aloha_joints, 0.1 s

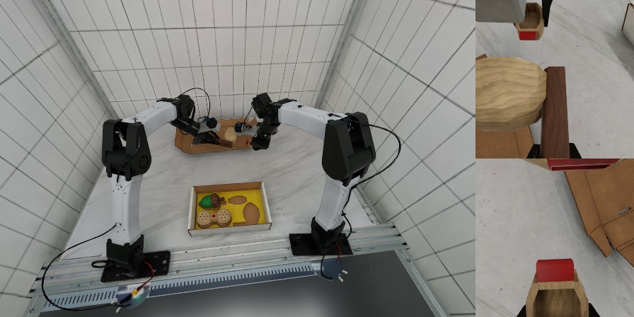R joints 27 103 85 -50 -3 -48, 391 -143 121, 33 18 -93, 90 -36 25, 35. L joints -19 128 113 -61 52 91, 410 24 143, -11 -79 -60, -91 32 -25, 17. Camera -164 -1 675, 66 -7 -75, -11 -99 0
[-0.328, 2.236, 1.975, -1.062, 0.910, 1.587, 0.18, 0.473, 1.806, 1.486, -0.872, -0.045, -0.845, 0.38]

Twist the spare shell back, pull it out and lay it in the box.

[-0.326, 2.256, 1.979, -1.094, 0.948, 1.606, 0.02, 0.469, 1.792, 1.487, -0.874, -0.054, -0.864, 0.26]
